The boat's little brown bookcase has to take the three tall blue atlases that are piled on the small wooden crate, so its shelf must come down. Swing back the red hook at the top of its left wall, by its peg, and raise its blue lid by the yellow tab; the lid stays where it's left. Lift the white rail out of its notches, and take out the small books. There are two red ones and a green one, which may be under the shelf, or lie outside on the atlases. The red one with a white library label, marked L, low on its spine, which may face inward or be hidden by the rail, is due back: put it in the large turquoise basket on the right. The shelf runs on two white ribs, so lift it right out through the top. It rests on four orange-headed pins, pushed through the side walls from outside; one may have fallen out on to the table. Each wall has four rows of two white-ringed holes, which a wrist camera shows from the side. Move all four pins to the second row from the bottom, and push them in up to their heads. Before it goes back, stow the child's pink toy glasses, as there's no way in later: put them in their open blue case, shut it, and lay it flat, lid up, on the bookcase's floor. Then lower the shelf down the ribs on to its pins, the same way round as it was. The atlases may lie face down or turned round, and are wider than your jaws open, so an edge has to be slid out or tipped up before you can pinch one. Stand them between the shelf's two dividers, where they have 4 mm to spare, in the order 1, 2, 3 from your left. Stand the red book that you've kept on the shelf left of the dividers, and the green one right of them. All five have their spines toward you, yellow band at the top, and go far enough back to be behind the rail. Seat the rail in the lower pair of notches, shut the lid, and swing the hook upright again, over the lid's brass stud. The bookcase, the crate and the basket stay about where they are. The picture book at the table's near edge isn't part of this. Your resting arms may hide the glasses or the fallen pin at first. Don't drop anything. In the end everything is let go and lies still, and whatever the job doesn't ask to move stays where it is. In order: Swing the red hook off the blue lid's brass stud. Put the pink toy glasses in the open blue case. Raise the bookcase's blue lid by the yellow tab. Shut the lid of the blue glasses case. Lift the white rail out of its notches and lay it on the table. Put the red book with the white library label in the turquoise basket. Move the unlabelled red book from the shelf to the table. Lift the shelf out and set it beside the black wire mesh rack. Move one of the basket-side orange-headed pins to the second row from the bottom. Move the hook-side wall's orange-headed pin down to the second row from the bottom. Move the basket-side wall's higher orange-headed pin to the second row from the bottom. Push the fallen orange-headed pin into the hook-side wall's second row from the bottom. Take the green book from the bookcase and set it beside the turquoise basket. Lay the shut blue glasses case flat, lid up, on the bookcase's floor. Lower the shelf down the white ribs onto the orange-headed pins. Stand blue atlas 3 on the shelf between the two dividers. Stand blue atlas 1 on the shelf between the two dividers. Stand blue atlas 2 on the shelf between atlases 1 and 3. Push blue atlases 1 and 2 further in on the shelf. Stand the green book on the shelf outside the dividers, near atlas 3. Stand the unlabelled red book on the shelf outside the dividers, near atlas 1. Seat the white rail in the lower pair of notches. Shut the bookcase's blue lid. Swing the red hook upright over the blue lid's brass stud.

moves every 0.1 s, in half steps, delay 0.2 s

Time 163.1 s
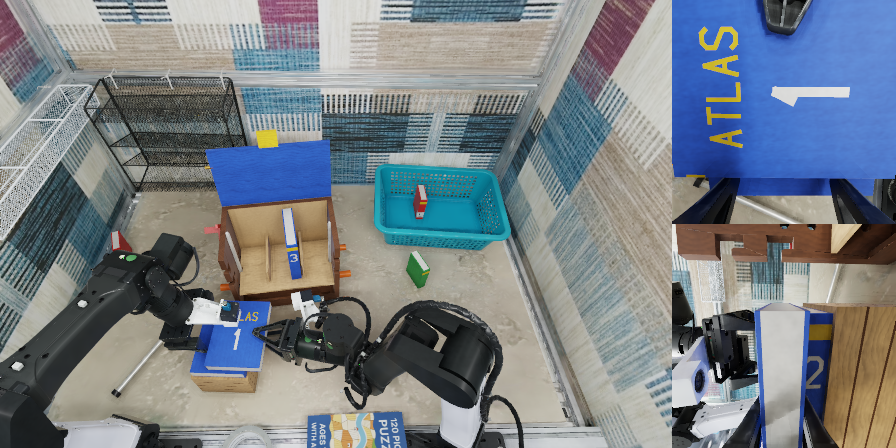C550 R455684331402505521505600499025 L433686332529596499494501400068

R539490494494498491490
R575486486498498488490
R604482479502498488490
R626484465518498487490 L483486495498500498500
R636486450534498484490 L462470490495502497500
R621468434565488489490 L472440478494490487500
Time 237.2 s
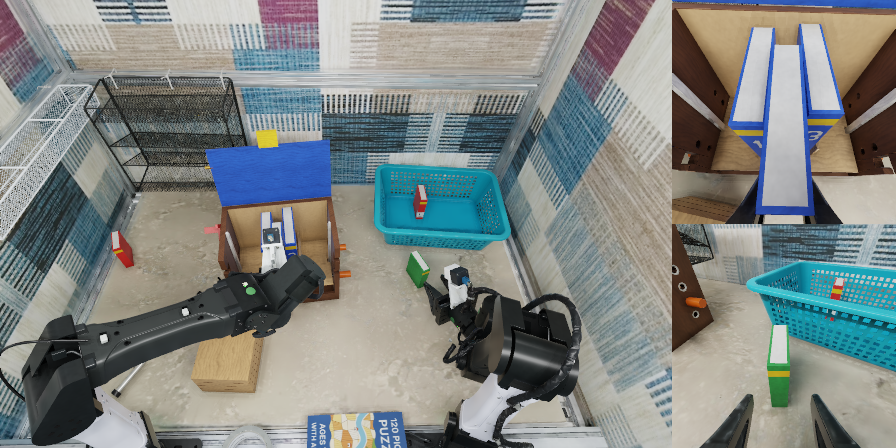C550 R555699371460522589591501541043 L468672364490560579599500513024

L505508503
hold
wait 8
L502498500500500500515
L502498500500500500515
L502498498500500500514
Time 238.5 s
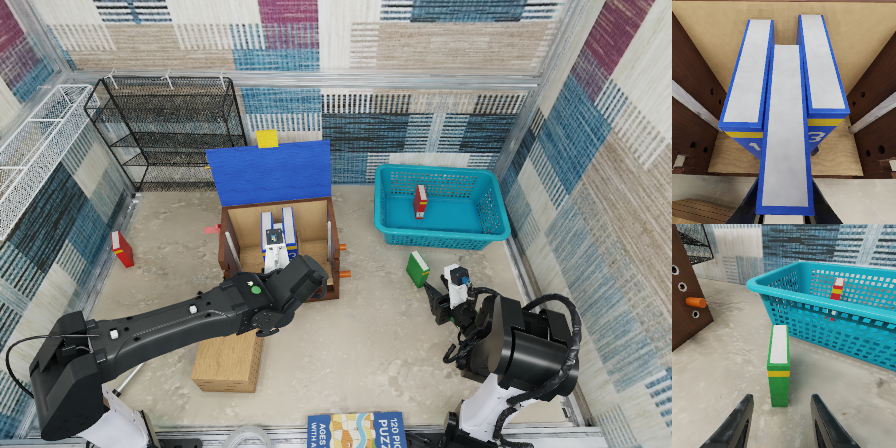C550 R555699372460522589591501541043 L468674365489560579599501513031

hold
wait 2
L499490470502498498500
L499482443503496495500
L504484437511498494495
L506484438519498491495
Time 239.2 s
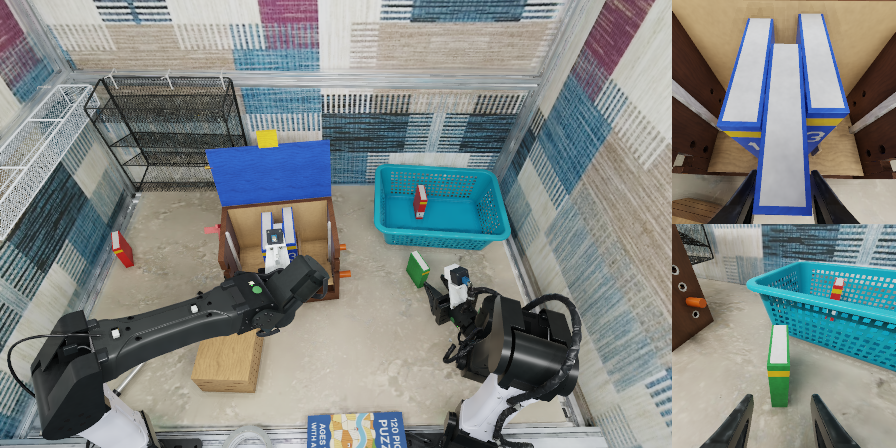C550 R555699372460522589591501541043 L469674363488560579599502513038

L490516465525498494483
L484544486532500497486
L475552518525500502492
L476540542515500504500
L490502564512500498500
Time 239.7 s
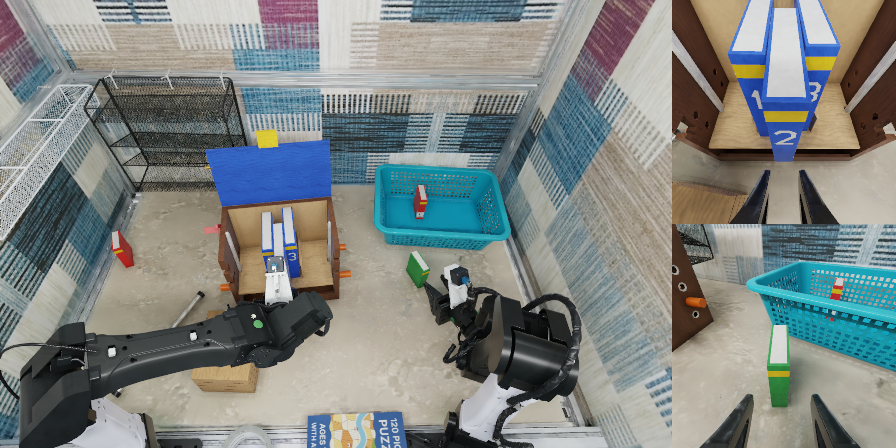C550 R555699372460522589591501541043 L468683354489553584599503511020

L493496572508500497500
L498500565
L506498560502506498500
L506496550501504496500
L504498540501502496500
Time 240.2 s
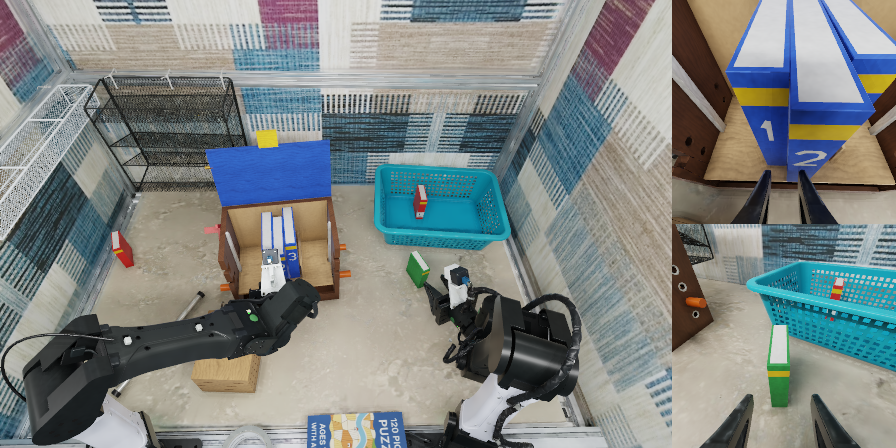C550 R555699372460522589591501541043 L464683366486548586599503514020

L506502523
L508502513
L510500488499504496500
L509500468
L510500464
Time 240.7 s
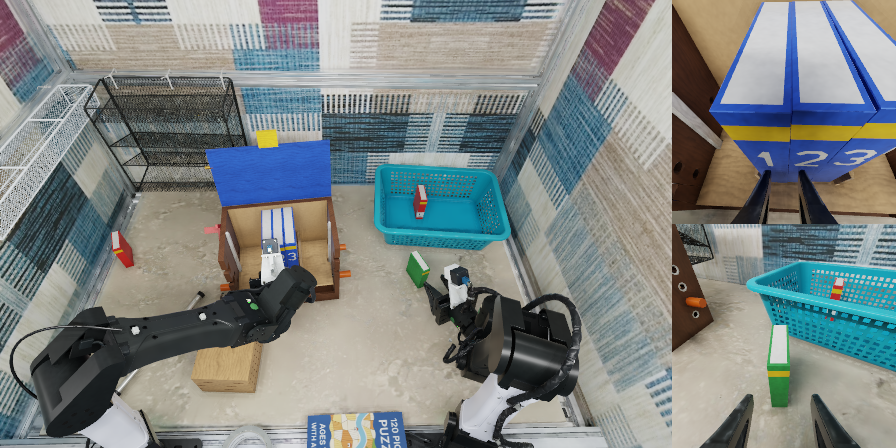C550 R555699372460522589591501541043 L463682371486548587599503515020

L508500464
L498498474
L491496483
L488496488
L490494487
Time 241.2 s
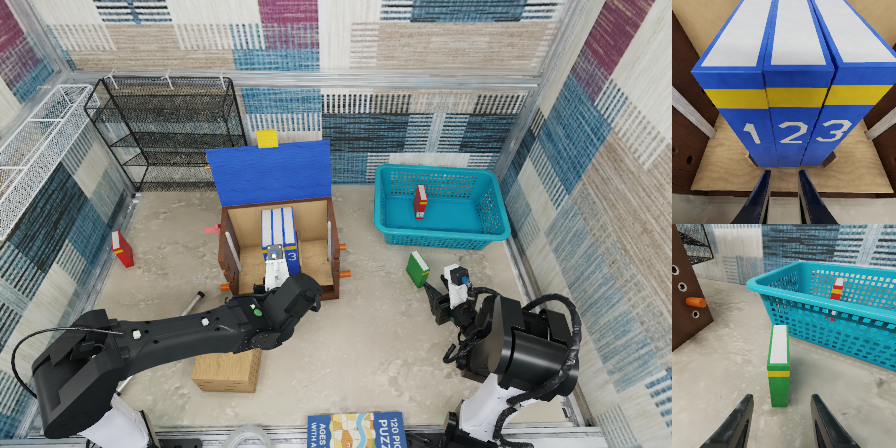C550 R555699372460522589591501541043 L466683367488549586599502513020

L490494489
L490494489
L492494491
L495498495
hold
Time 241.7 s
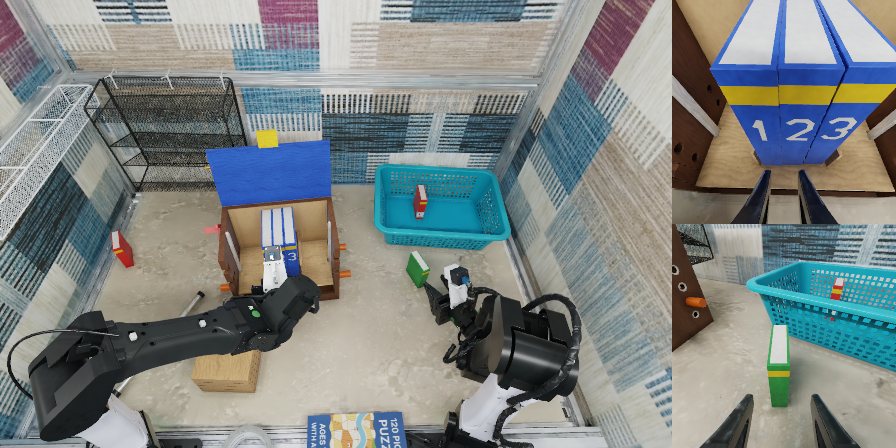C550 R555699372460522589591501541043 L465682366487549587599501514020

L498504498
hold
hold
hold
hold
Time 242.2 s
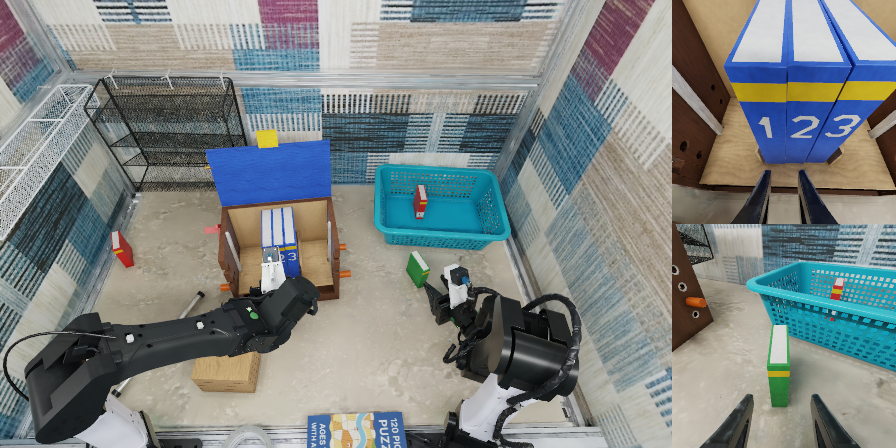C550 R555699372460522589591501541043 L464683365487548587599501514020

R490502524502500500500 L480496491506500497500
R481506546504502499500 L461494482511500494500
R473512557502500500500 L420494466515500493506
R472518553498500502500 L394488460521498491506
R487512533 L375488466524500488509
R497508517 L367486479526498488505
R503508506497504505460 L370482513528496485508
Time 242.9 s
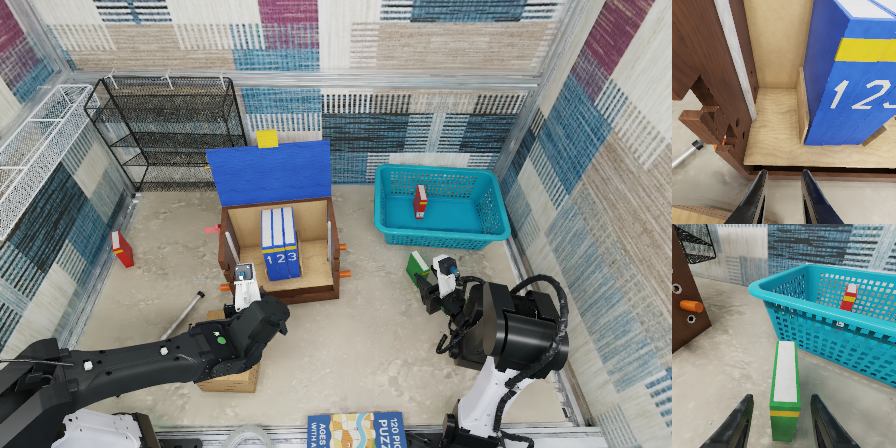C550 R550701380458521588590498543043 L442685355487542590599497516029

R502508502497504505460 L381476540528498483506
R500508502496502503478 L383482568527500490508
R500508502498502502481 L387488579524502496505
R500508502498502502480 L390492583523508504506
R500508502498502502480 L392488586522510511500
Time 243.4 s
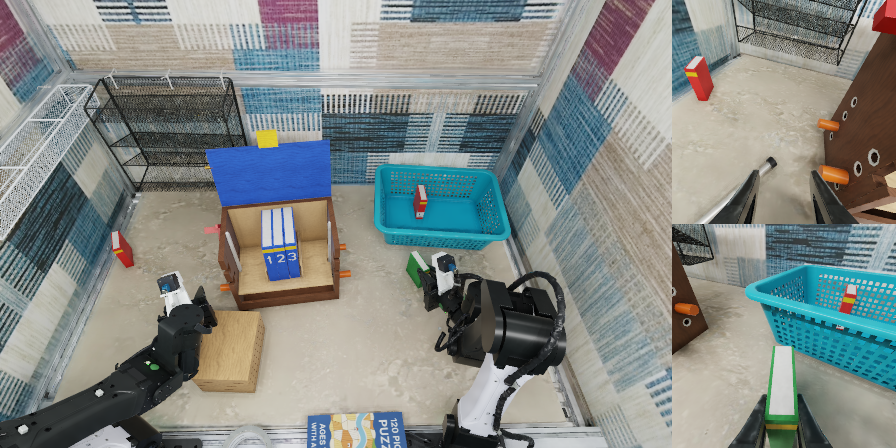C550 R550700381459520589591499542020 L407688361471534590594490534040

R504492499490508502490 L385478592525512516500
R508476497486512502490 L383466600530514520500
R483474468482524501490 L377466601530514521500
R458478442482532499490 L373464604530514525500
R426496419482534499490 L390476597526514524500
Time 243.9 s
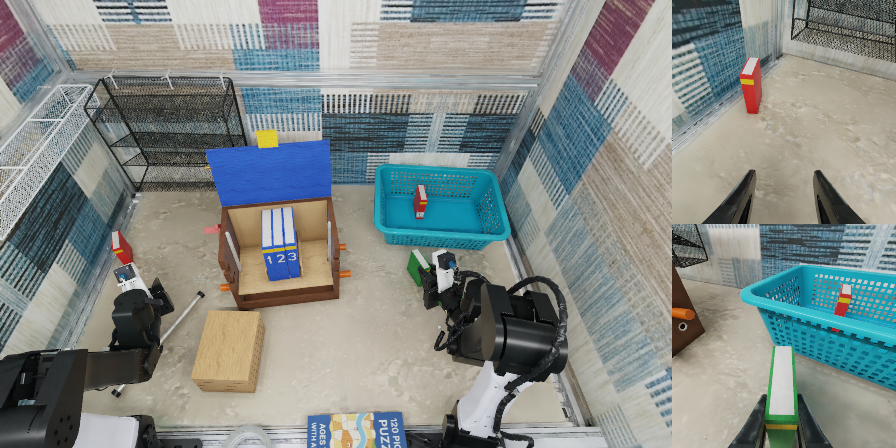C550 R550696381464521591593500537020 L378698371461535585590496543043

R425504415484538499490 L410488592522514521500
R431494422489540498490 L450484579517516516500
R437482427495542497490 L474480563514514512500
R433468434500540500490 L493474542514512510500
R427462439502540500490 L499478529511510508500
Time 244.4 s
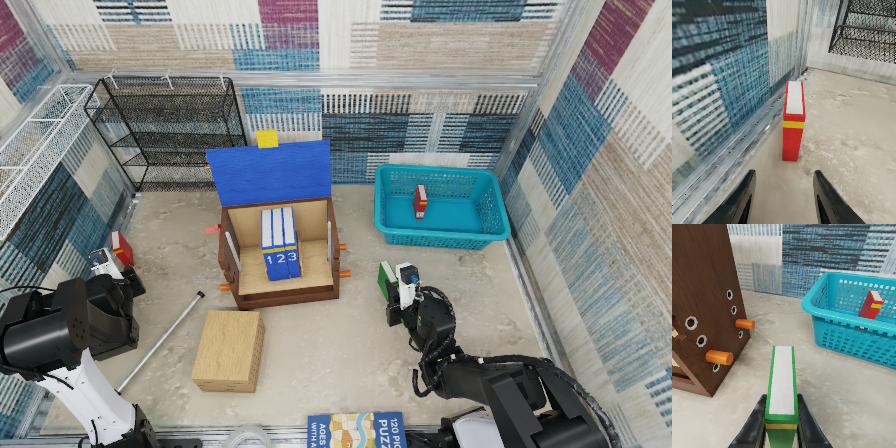C550 R523689363468524592594501533020 L359701384458529586590500544043

R412456456502538500490 L501484520509510507500
R400452468504538501490 L501482520509510507500
R411464500504538499490 L501482520511510506500
R425474524502538500490 L501482518511510506500
R458482541502534500490 L501484516509508505500
